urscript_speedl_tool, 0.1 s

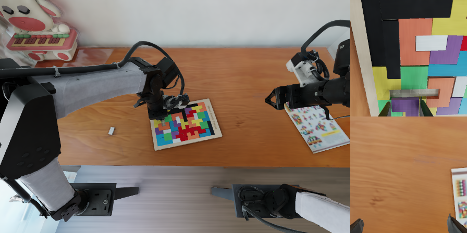R 344 406 252, -8 89 44, 99 1 17, 92. L -59 527 251, 9 100 0, 20 -2 -98, 29. Camera 558, 0 91 42, 100 0 0

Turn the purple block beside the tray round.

speedl(in_tool([0.000, 0.000, 0.000, 0.00, 0.00, 0.00]), a=5) # right
rq_move(1) # right
speedl(in_tool([0.003, 0.004, -0.004, 0.00, 0.00, 0.00]), a=5) # left
rq_move(193) # left
